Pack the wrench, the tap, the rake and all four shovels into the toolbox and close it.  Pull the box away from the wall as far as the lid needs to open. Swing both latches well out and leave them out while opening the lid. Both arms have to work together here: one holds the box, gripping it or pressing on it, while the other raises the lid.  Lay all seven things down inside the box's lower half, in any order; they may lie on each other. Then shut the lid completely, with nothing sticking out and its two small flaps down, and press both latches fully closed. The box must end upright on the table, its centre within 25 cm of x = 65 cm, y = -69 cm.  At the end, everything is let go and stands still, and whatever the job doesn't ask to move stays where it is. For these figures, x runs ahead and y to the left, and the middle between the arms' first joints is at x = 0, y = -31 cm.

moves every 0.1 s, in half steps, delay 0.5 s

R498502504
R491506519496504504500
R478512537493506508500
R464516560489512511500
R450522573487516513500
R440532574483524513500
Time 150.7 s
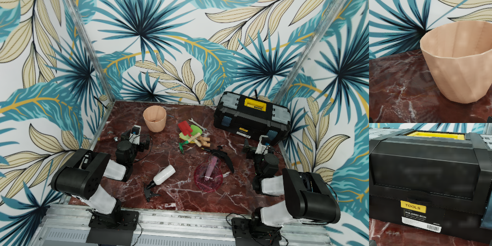C549 R602670368517511598599498483095 L449673380508518598597520488095

R430538567481528511500
R421538555480532507500
R418536541482534503500
R424534527486534501500
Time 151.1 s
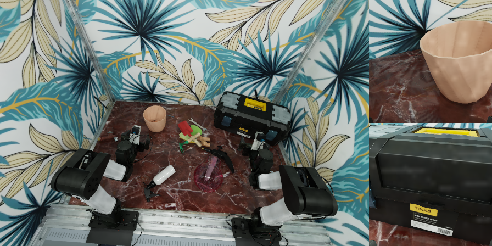C549 R594671376516515598599501483095 L449673380508518598597520488095

R433530512488532497500
R450524501492530497500
R474516496494524496500
R496510496496520496500
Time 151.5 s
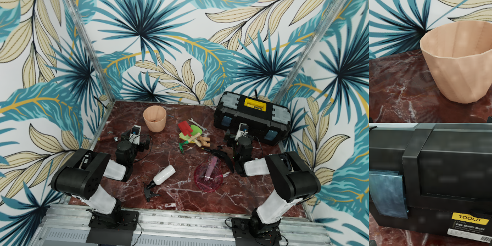C549 R577675387522523595597503477095 L449673380508518598597520488095

R510506497498516498500
R508506500500510498500
R502504500500506498500
hold
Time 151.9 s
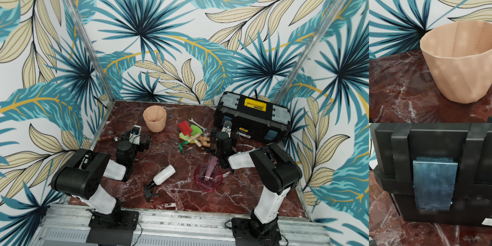C549 R565678390531527591595501468095 L449673380508518598597520488095

hold
hold
hold
hold
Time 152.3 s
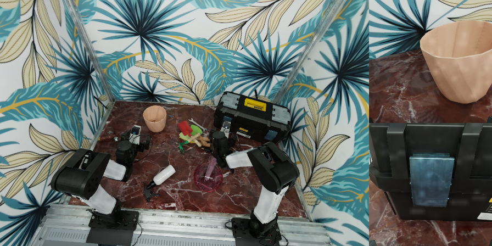C549 R566679389535527589593499463095 L449673380508518598597520488095

hold
hold
hold
hold
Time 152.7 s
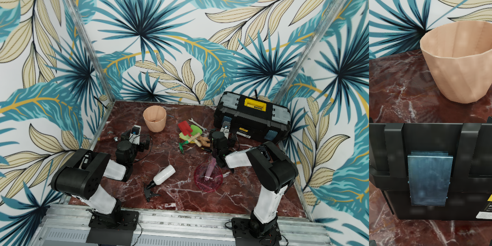C549 R566679389537527589593499462095 L449673380508518598597520488095

hold
R510508527500500502481
R521514555500500502481
R521514553500500500490
R527514552
R521510551
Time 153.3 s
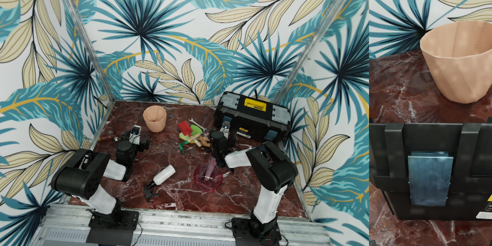C549 R566679389537527589592499462095 L449673380508518598597520488095

R517506553
R515504549502494502500
R517502543502494502500
R515502541504494502500
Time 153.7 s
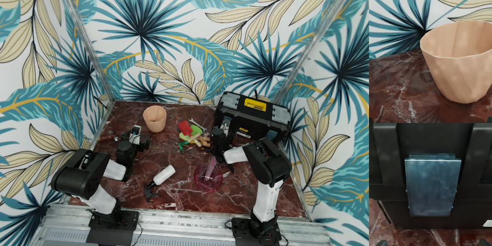C549 R569682396540528588591499459077 L449673380508518598597520488095

R510502529
R505502518
R503494510502496500460
R500490508504496500460
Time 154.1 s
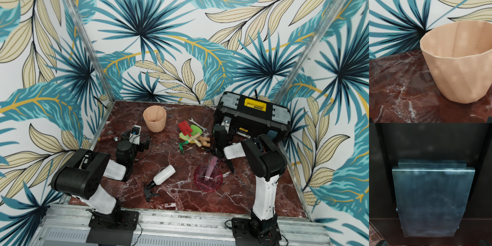C549 R571684403539528588592499460077 L449673380508518598597520488095

R502492508504496500460
R504492506502498500460
R504492506502498500460
R504492506502498500460
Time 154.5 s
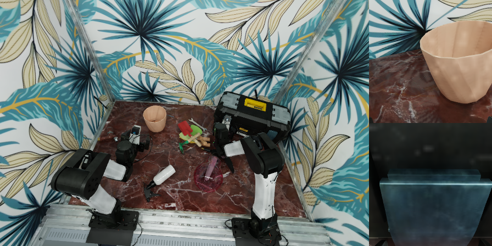C549 R572685406538529588592499460058 L449673380508518598597520488095

R502492498488498505490
R499492490473498512490
R495492482457498517490
R492494472447498521490
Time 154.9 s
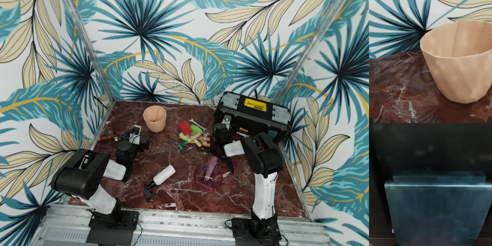C549 R572685406538529588592499461047 L449673380508518598597520488095

R490492467445498523490
R490490461443498524490
R487488457441498524490
R487488453441498524490
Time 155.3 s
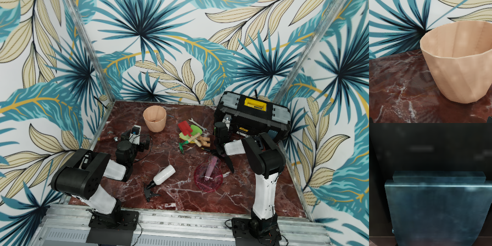C549 R572685406537537585592499461047 L449673380508518598597520488095

R487486451441498524490
R487484447441498524490
R478484439443494524490
R470484432445492521490
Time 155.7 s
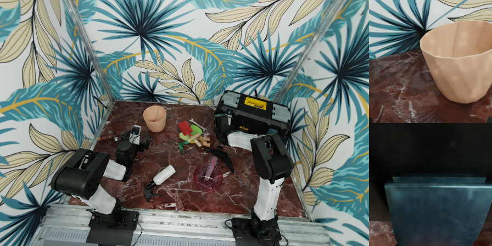C549 R571684404532560573592499460047 L449673380508518598597520488095

R462486412455486517490
R459490396465480512490
R464492406474482508490
R469492392478480507490
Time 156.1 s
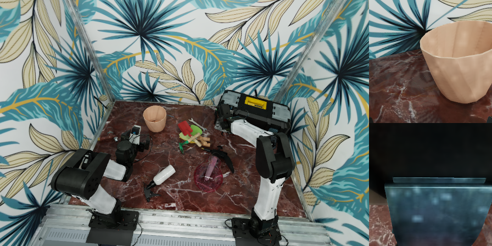C549 R570682400524581554592499461047 L449673380508518598597520488095

R473494391480480505490
R477496393484480503490
R479494413486484503490
R483494425488486503490
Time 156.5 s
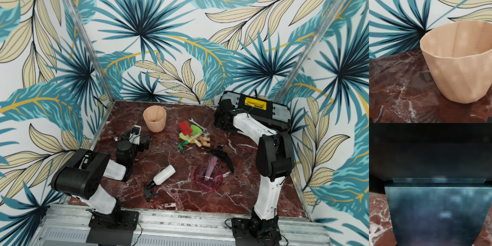C549 R569681394517588544594499466047 L449673380508518598597520488095

R488494433490488503490
R490494435490490503490
R492494436490490503490
R492494442490492503490
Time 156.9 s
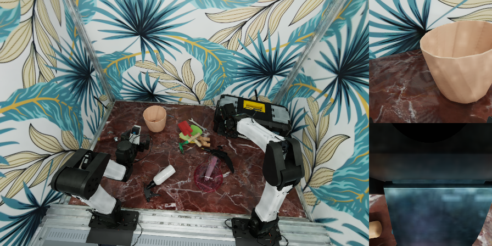C549 R568680384512590541597499474047 L449673380508518598597520488095

R494494442492494502490
R495494444492494500490
R497494444492494500490
R495494450492496500490
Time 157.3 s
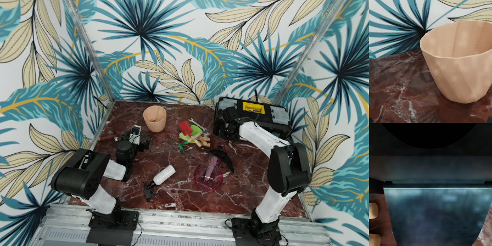C549 R568680379510590541598499478047 L449673380508518598597520488095

R495494456492498500490
R496494460492498500490
R496494462492498500490
R496494462492500500490
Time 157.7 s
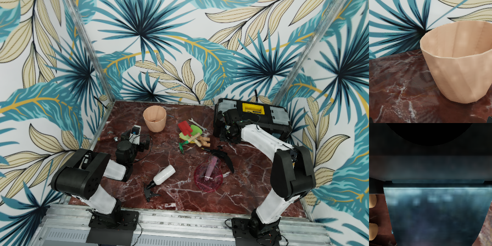C549 R568680376509590542598499481047 L449673380508518598597520488095

R494494462492498500490
R494496464492500500490
R496496472494500500490
R497498484
R500498494
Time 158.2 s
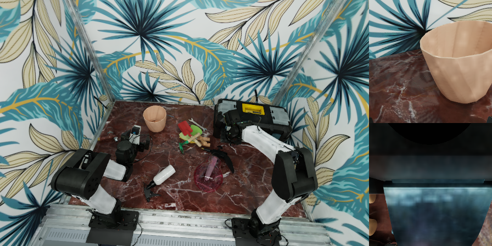C549 R568680375508590542598499482047 L449673380508518598597520488095

hold
hold
hold
hold
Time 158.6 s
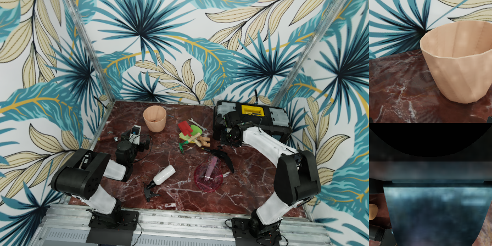C549 R567680371507592538599499484047 L449673380508518598597520488095

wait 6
R500498502500502500514
R500498502500502500509
R500498504500502500508
R502502506
R502504506500496496500
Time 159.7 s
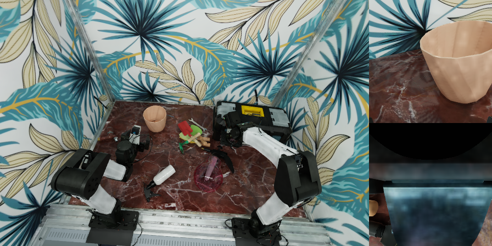C549 R567680370507592538599499484047 L449673380508518598597520488095

R502504506500494496500
R502504506
R502504508512494495500
R503504510524494495500
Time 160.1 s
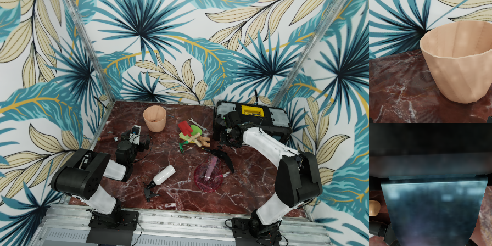C549 R567679370507592538598501480055 L449673380508518598597520488095

R505504510534494494500
R503498512540494494500
R499488520534496498500
R497488520524498499500
R497488518516500499500
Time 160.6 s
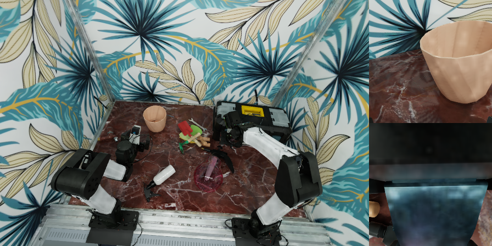C549 R568680370508591541598499482055 L449673380508518598597520488095

R499494510510500499500
hold
hold
R500502498502498502460
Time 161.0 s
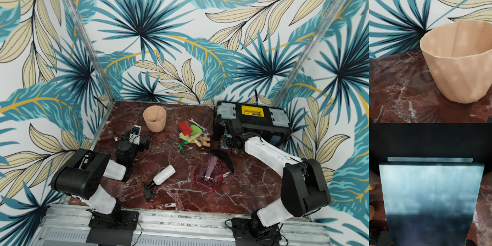C549 R568680371509584553599499485055 L449673380508518598597520488095

R498500498502498502460
R502498500502500500460
R502498500500500500460
R500498500500500500460
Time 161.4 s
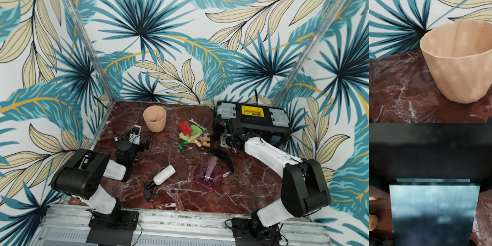C549 R568680372509582556599499485055 L449673380508518598597520488095

R500494496488500501490
R500490492478500503490
R499486490468500504490
R500486492464500504490
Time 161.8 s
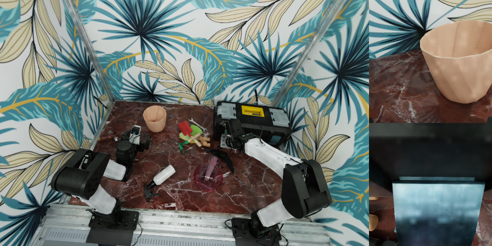C549 R568680372509582557599500485047 L449673380508518598597520488095

R500484494462500504490
R500484494462500504490
R498484496462500504490
R498484496464500504490
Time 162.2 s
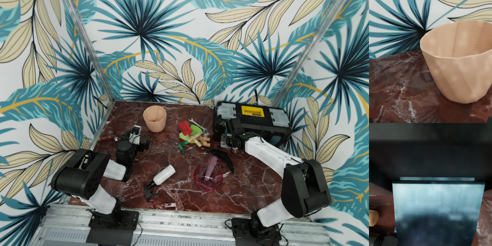C549 R568679371508586550599500486047 L449673380508518598597520488095

R498490498474500504490
R500494500486500501490
R500498502494498500490
R502498504
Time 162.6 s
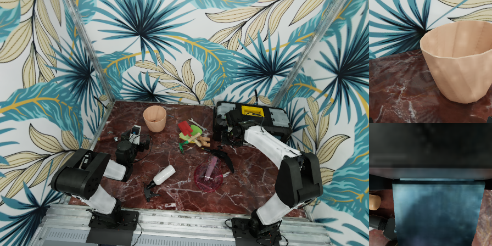C549 R567677369505594533599500485047 L449673380508518598597520488095

R502498504494500500522
R500498504494498500522
R500498502496498500520
R502510494494500500500
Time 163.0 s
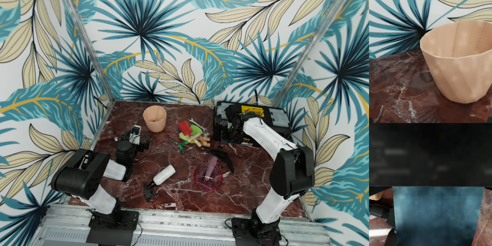C549 R567675369504597524599500485047 L449673380508518598597520488095

R503520488490502501500
R501518490492502500500
R503484488
R503448486500502500500
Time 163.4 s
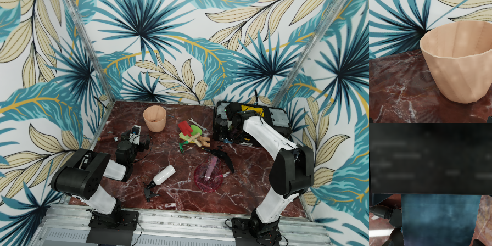C549 R566672371503596526599500487067 L449673380508518598597520488095

R503434490
R529440486522502501509
R557456474536500498509
R553466477532500498505
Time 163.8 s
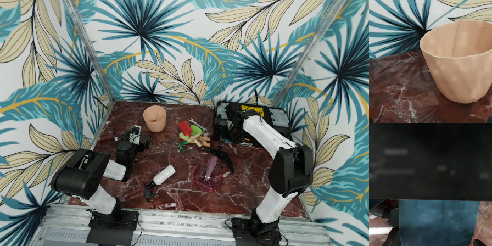C549 R567674369505597522599498487067 L449673380508518598597520488095

R552464497540500496500 L530496498496510500460
R551470515548498495500 L562494494494518500460
R550486505542498493500 L572490494494522498460
R555476507546498493500 L582488495492524499460
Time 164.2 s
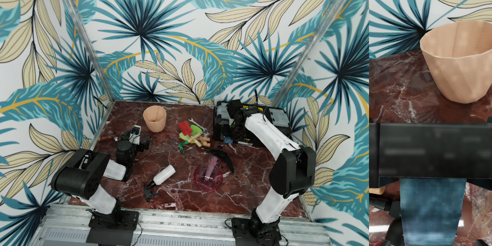C549 R571670365505597524599499486076 L449673380508518598597520488095

R551464517550498495500 L580494493488526499460
R555468513550498493500 L592494492486528499472
R537468518540498496500 L566498492488522499489
R531470520542496495500 L568502492488522499500
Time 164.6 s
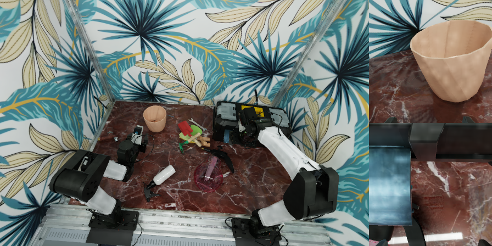C549 R580669360506593536599499485076 L456672379515520597596520481047

R535472520544494495500 L573502489486524499500
R547478507546494497500 L593494488488528497500
R533470514540496498500 L570492492490522497500
R527466520544492495500 L567496490490522497500
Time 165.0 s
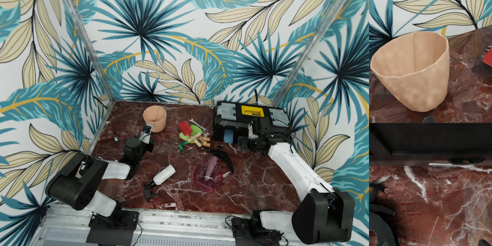C549 R589669358510586550599499483076 L469670378528523593593519468000

R529470522546492495500 L573500489488524499500
R543480513548492495500 L593494488486530497500
R531470518542494495500 L572498492488522499500
R528466524546492493500 L569508490486522499500
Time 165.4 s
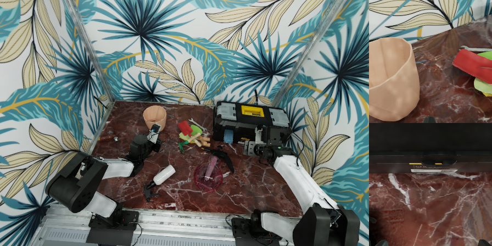C549 R597670356512579560598499481076 L480669377539528588588517456000

R530466526550490493500 L573514487484524501500
R541476517552492493500 L593510486482530499500
R529468520544492491500 L571504488486524499500
R526462526547490489500 L571504488486524499500
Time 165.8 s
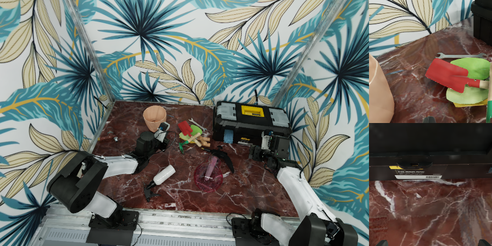C549 R604673354513571569598500481076 L491666377549530582582515445000

R530464528549488489500 L575508485486526501500
R541482519551490489500 L593506484484530501500
R527476518541492489500 L571506484486524499500
R525464522547490485500 L571506484486524499500
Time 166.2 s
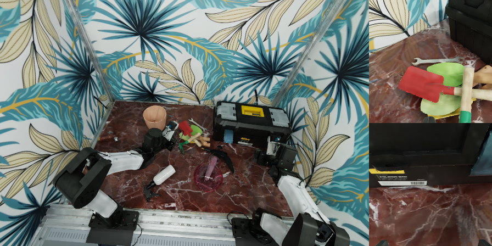C549 R611677353514562577598502480076 L503666376558534574575512435000

R530454526551490483500 L569510484486524501500
R535468520549492485500 L579508485486526501500
R529466516545490485500 L573506483486524501500
R523450521547490481500 L559508484488522501500
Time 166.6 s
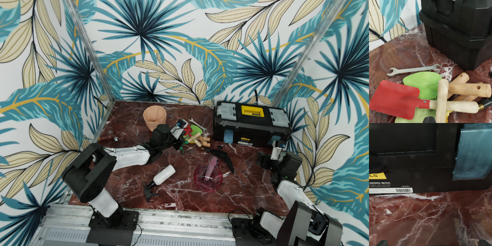C549 R617682353515552584598505480076 L514664375567537565567509426000

R521442521547490479500 L549510485488518501500
R515446515543492481500 L541512485490516501500
R511448511537492484500 L535510486490514501500
R509448509535494486500 L531510488492512500500
